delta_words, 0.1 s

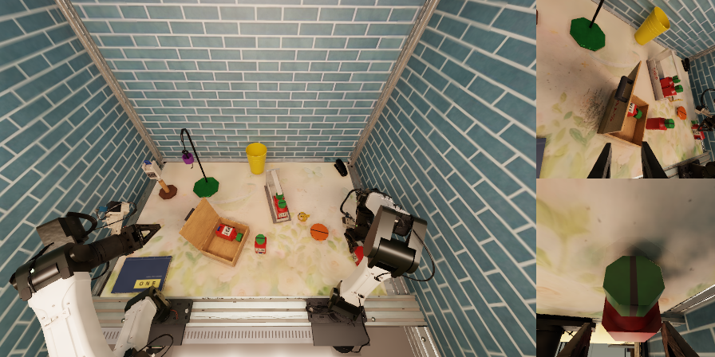R 374 751 259, 7 91 -41, 98 2 22, 64. L -345 531 241, 42 57 71, 81 -58 -1, 26. Camera 801, 1 77 64, 100 -1 0

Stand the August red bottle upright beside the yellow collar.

R right 4 down 13 near 5 tipright 1 close 1 L right 0 tipaway 0 close 1
